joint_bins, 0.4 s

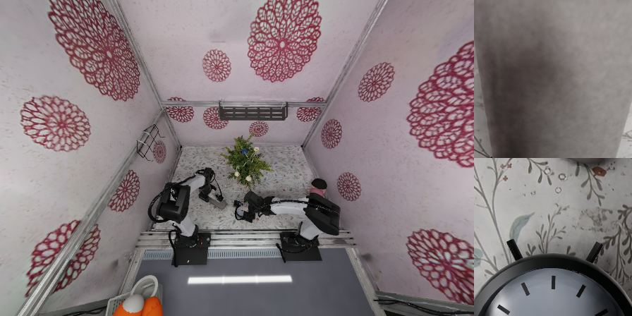R joints 60 92 41 -9 -11 -16, 146 13 27, 10 52 -85, 98 -18 0, 80. L joints -13 97 52 -48 3 107, 249 240 19, -3 -4 -100, -87 50 0, 56. Camera -132 61 892, 64 -1 -77, -1 -100 1

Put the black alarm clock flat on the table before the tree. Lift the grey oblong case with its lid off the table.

129 128 128 128 128 129 255 128 128 128 128 128 128 137
